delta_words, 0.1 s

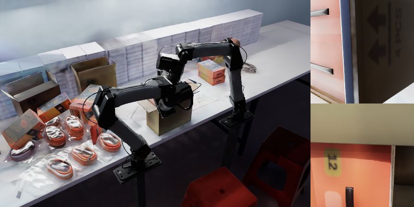R 59 693 1052, -27 96 0, 80 22 55, 85. L 28 686 942, -15 69 71, 38 70 -61, 2. Camera 884, 0 58 82, 100 0 0

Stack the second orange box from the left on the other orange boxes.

R left 2 down 19 near 1 tipaway 0 open 1 L left 1 up 2 tipaway 1 tipright 1 close 2
